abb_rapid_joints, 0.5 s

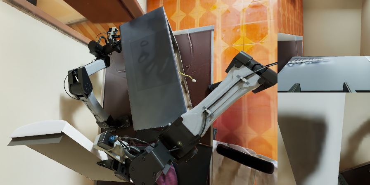R joints 116 94 99 -4 37 37, -121 134 474, 19 98 0, 78 -15 -61, 31. L joints -14 133 74 58 77 -89, 436 69 149, -2 -100 0, 0 0 100, 55. Camera -75 -175 842, 24 34 -91, -28 -87 -40
T_ROB_R: MoveAbsJ [116.0,94.3,99.1,-4.5,36.7,37.3], vmax, fine, tool0;
T_ROB_R: g_MoveTo 31.4;
T_ROB_L: MoveAbsJ [-14.1,132.6,74.5,57.6,76.7,-89.4], vmax, fine, tool0;
T_ROB_L: g_MoveTo 54.9;

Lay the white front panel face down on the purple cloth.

T_ROB_R: MoveAbsJ [122.3,101.4,96.3,-1.8,43.2,45.7], vmax, fine, tool0;
T_ROB_R: g_MoveTo 0.0;
T_ROB_L: g_MoveTo 55.7;
